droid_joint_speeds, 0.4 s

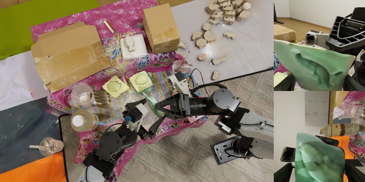R joints 36 70 22 46 -38 86, 222 -35 222, 29 96 -3, 3 -4 -100, 92. L joints -49 82 28 50 18 -9, 225 -26 205, 37 -92 -7, -91 -38 18, 79. Camera 144 60 843, 24 -8 -97, -32 -95 0

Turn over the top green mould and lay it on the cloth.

[-0.29, -0.37, 0.34, -1.27, 0.15, -1.00, 0.00, 0.22, -0.45, 0.17, -1.36, 0.31, 0.54, 0.20]
